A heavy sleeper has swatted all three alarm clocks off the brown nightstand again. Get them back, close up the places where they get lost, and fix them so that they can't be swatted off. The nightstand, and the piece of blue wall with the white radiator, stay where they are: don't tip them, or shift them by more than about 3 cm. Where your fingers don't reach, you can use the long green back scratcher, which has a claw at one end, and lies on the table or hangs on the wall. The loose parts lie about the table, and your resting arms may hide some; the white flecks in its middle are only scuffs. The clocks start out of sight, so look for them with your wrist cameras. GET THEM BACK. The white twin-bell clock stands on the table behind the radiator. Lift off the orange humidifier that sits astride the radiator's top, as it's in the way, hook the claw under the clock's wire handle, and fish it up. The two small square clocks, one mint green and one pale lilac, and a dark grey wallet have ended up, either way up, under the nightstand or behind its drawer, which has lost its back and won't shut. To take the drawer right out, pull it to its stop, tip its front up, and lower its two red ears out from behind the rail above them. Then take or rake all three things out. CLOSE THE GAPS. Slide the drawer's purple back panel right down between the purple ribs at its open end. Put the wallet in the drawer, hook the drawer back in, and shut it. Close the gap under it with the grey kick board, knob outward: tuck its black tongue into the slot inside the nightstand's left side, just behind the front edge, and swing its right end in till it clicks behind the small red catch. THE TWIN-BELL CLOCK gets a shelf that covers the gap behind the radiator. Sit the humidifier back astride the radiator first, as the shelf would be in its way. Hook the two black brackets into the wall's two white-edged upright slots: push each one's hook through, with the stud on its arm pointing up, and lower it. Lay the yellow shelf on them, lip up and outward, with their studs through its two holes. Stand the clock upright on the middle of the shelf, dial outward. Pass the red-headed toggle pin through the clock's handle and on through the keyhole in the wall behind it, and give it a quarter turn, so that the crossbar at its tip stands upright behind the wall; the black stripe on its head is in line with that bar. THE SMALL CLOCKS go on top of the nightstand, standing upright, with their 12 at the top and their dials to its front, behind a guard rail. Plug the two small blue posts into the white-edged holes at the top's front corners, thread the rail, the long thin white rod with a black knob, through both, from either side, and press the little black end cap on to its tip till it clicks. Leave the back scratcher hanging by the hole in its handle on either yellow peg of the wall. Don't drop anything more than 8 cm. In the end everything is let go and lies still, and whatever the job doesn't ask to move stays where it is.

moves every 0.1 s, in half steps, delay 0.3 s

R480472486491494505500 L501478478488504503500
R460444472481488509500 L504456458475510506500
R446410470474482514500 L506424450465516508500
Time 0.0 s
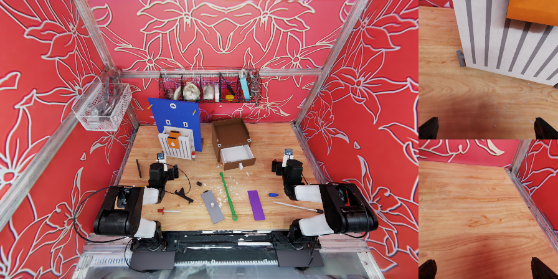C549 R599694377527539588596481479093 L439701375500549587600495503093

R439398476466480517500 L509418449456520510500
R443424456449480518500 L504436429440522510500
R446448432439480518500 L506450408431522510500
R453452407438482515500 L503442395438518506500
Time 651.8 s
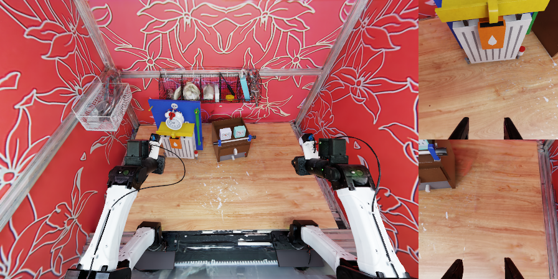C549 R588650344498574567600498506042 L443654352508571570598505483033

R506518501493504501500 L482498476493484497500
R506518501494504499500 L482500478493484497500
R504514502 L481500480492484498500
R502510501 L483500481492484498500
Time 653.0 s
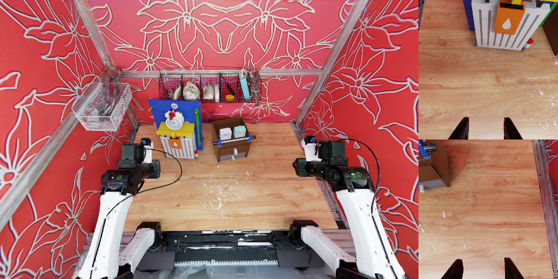C549 R590653343501576565600499500042 L439654344503576565600497499033

L496502500
hold
hold
hold
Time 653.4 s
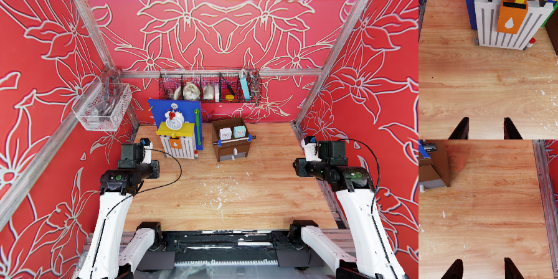C549 R590653343501576565600499500042 L438653344502576565600498500033

hold
hold
hold
hold
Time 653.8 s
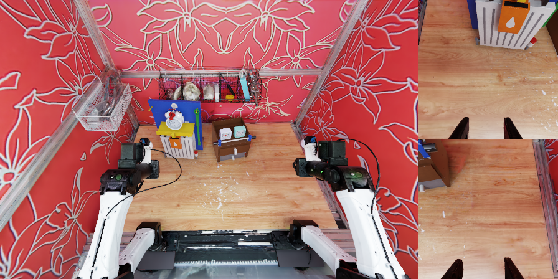C549 R590653343501576565600499500042 L438654344501576565600498500033

hold
hold
hold
hold
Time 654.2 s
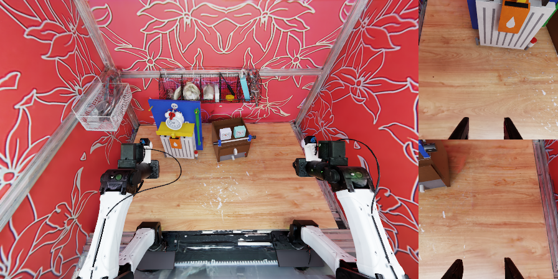C549 R590653343501576565600499500042 L438654344501576565600498501033

hold
hold
hold
hold
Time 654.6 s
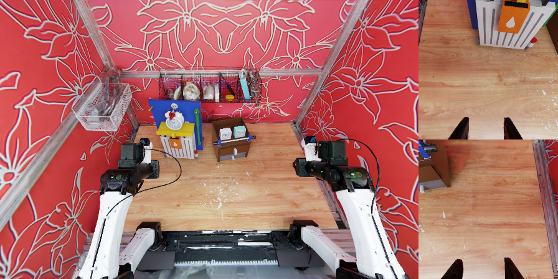C549 R590653343501576566600499500042 L438654344501576565600498500033

hold
hold
hold
hold
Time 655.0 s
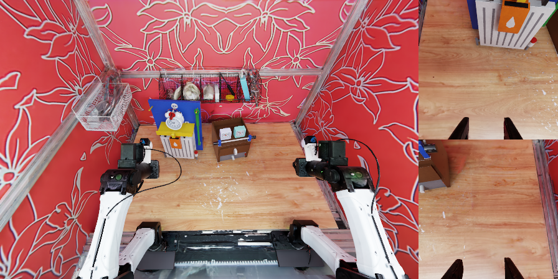C549 R590653343501576566600499500042 L438654344501576565600498500033

done
